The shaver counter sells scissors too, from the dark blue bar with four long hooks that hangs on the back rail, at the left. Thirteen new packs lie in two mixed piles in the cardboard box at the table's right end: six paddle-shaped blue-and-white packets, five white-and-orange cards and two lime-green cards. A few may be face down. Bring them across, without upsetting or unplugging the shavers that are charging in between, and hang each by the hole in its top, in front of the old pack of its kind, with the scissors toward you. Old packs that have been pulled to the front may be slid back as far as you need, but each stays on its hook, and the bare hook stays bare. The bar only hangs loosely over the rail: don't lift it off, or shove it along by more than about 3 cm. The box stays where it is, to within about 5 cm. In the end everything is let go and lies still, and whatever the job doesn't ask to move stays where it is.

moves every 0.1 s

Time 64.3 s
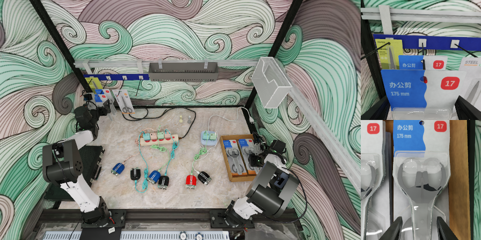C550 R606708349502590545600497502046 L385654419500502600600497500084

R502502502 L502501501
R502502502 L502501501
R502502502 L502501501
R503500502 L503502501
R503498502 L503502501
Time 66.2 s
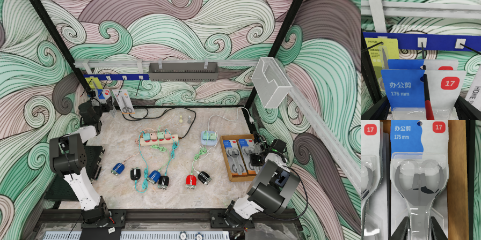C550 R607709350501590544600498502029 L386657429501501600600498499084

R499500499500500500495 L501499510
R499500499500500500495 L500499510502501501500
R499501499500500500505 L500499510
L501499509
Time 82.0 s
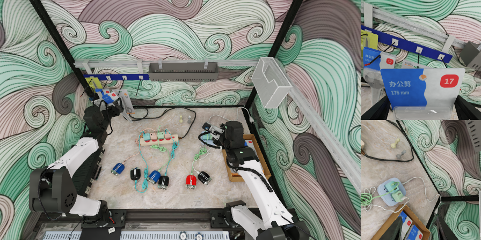C550 R550657367490552585552430549046 L411640402501505600596471500084

R520516490482509506500 L480504496504506519500
R520520489480510506500 L483514496504507519500
R520518491482509506500 L486517497504507517500
R520517491482510506500 L480521499504504515500
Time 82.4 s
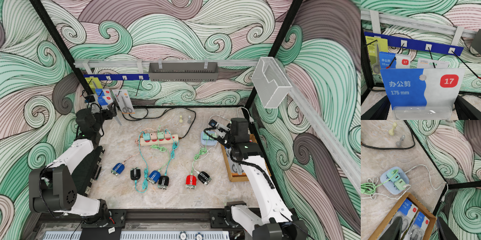C550 R557658365495561579560438551046 L403644401503507600599485498084

R519519489482510507500 L481521501505503514500
R517518490483510507500 L483517500505503512500
R520521489481512508500 L481514505505501509500
R522523487480514509500 L480511510506500507500
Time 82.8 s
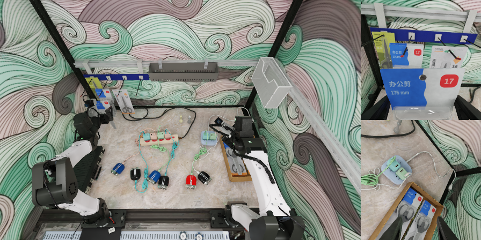C550 R564662363501572570570450551046 L394654403502509600600495499084

R526525487478516510500 L484505515507500505500
R526527485478517511500 L487499518506500504500
R525527485478517512500 L494487515508501503500
R524527484478517512500 L497477512509502503500
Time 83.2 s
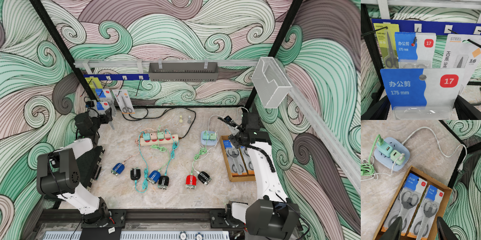C550 R574667361507583555583464543046 L390659408500510599600497500084

R523525484479518513500 L499478506509502503500
R522525483479518513500 L500483503507502502500
R521524482479518513500 L501487501506501502500
R520524482480518513500 L502488501506501502500
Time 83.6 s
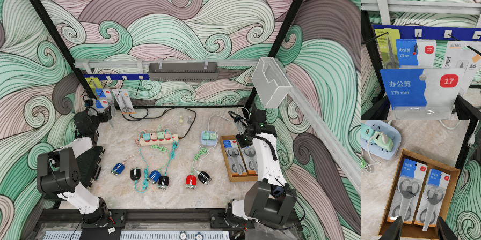C550 R584673359508591540593478531046 L389657409500508600600497500084

R511519485484512511500 L502488501506501502500
R509517485485512511500 L502488501505501502500
R508515487486511510500 L502490501505501502500
R510515488486511510500 L502493500503501501500
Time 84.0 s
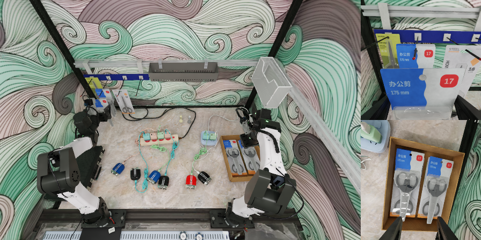C550 R588676357507595530597487521046 L389656409500505600600499500084

R506514488488508509500 L501495500
R503513488489507508500 L501498500
R501511489490506508500
R502510491490506508500
